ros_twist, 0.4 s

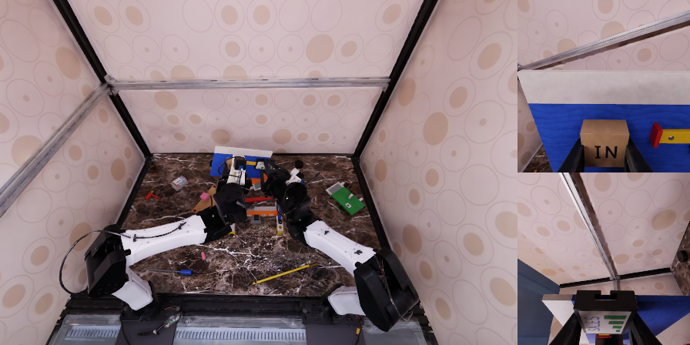R 380 -79 317, 89 45 10, -4 28 -96, 42. L 360 33 341, 98 17 2, 17 -94 -28, 36. Camera -121 -72 885, 64 2 -77, 2 -100 -1

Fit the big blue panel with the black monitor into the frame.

right_twist: {linear: {x: -0.003, y: 0.019, z: 0.006}, angular: {x: -0.02, y: -0.01, z: -0.01}}
right_gripper: {position: 0.000}
left_twist: {linear: {x: -0.001, y: 0.000, z: 0.000}, angular: {x: 0.00, y: 0.00, z: 0.00}}
left_gripper: {position: 0.000}
